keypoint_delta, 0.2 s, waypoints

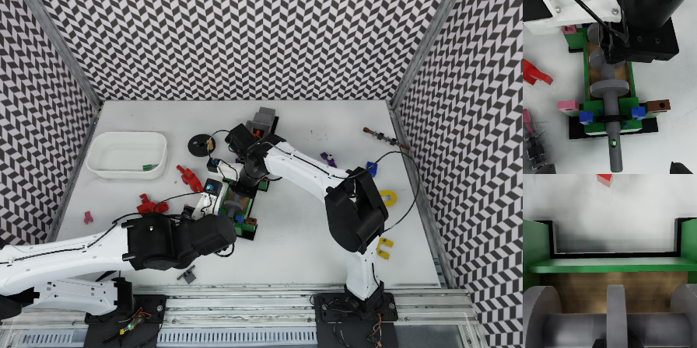R -54 786 426, -32 95 8, 25 0 97, 10. L -100 674 287, 23 71 67, 94 1 -33, 66. Camera 880, 1 85 52, 100 -1 0

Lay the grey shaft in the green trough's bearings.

R513500498480490516475490497 L500501500505499500496498503
